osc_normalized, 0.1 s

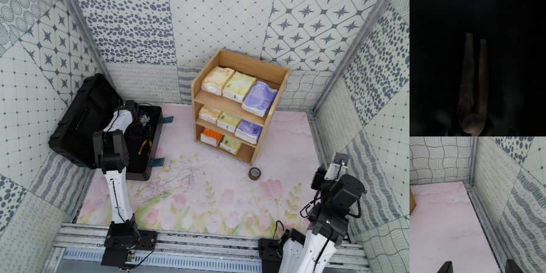R 218 -403 295, 87 -36 -34, -32 -93 17, 46. L 471 336 29, 12 -24 -96, -1 -97 24, 51. Camera -138 0 959, 57 4 -82, 7 -100 0

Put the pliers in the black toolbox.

[0.000, 0.000, 0.000, 0.000, 0.000, 0.000, 0.01, -0.017, 0.025, 0.144, 0.002, -0.005, -0.005, -0.16]
